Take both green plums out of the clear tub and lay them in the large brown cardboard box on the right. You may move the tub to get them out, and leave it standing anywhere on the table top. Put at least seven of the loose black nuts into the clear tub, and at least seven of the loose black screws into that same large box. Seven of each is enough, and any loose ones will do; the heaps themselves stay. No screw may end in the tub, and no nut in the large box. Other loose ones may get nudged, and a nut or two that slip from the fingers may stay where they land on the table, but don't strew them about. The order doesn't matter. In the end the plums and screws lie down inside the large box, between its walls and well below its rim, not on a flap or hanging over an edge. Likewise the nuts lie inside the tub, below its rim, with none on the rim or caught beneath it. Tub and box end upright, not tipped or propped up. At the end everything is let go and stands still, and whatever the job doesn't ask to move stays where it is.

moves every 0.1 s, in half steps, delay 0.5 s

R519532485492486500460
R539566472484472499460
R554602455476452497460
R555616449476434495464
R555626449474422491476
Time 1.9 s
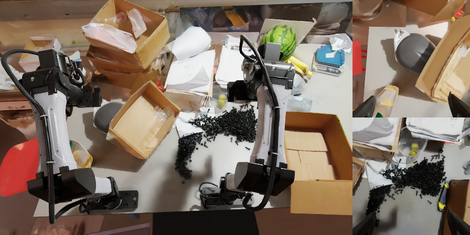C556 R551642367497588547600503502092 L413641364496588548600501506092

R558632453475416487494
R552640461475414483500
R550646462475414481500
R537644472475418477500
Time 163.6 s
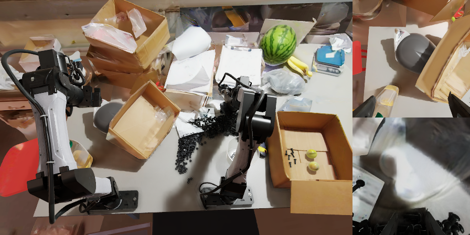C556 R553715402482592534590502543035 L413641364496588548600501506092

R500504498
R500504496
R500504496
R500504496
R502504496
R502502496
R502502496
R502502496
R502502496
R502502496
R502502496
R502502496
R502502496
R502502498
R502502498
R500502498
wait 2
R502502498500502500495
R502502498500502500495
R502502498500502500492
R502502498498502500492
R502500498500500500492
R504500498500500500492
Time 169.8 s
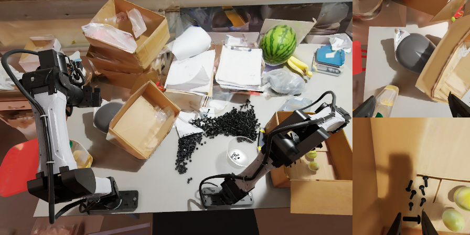C556 R614703337496600498600504495024 L413641364496588548600501506092

R507494516
R507492516
R507492514
R507494514
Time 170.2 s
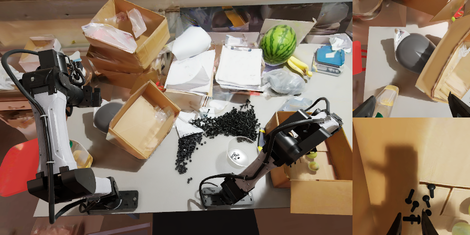C556 R613707337496600497600504494024 L413641364496588548600501506092

R507494514
R507494516
R507494514
R507492514
R507494514
R507494514
R507492514
R507494514
R507494514
R507492514
R507494514
R507494514
R507494514
R507492514
R507494514
R507494514
R507492514
R505492514
R507492512504498498514
R507494512504498498508
R507492512
R507492512
R507492512
R507492512
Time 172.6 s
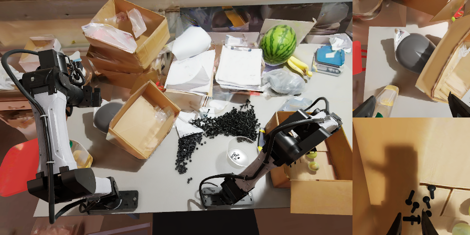C556 R613707337496600497600504494029 L413641364496588548600501506092

R507492512
R515434517506498492500
R523378521511498487500
R525338521511500485500
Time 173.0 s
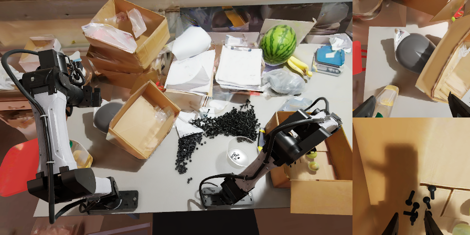C556 R613707337496600497600504494032 L413641364496588548600501506092

R517324515513500483500
R511350513511500487500
R509380510508500490500
R508412508506500492500
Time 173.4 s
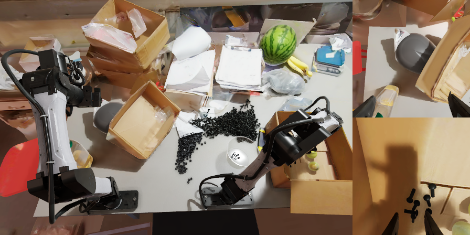C556 R614702338495600496600505495032 L413641364496588548600501506092

R506434508504500494500
R500474504502500500500
R496500502500500504500
R496506502
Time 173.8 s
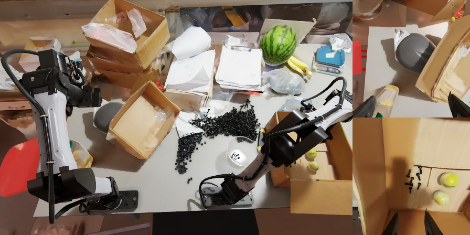C556 R615677338498600499600502495032 L413641364496588548600501506092

R496504502
R494500502
R494500502
R494500502
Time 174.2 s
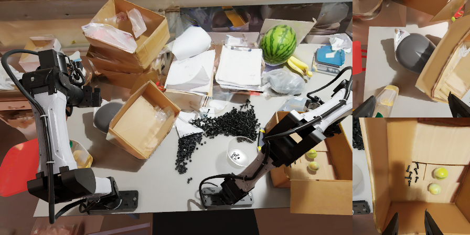C556 R616673339499600499600501495032 L413641364496588548600501506092

R494500502
R494500502
R494500502
R494500502
R496500502
R496500500
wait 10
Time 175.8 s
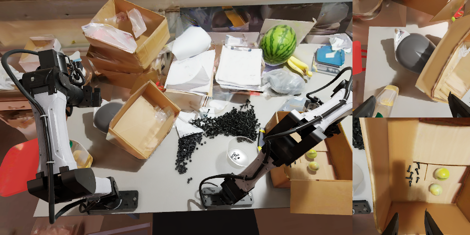C556 R615673339498600499600502495032 L413641364496588548600501506092

hold
hold
hold
hold
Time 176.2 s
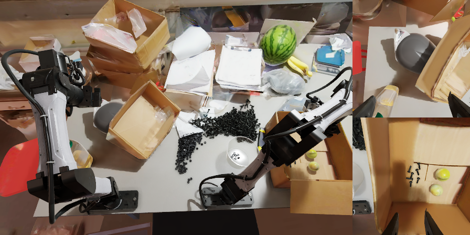C556 R615673339498600499600502495032 L413641364496588548600501506092

done
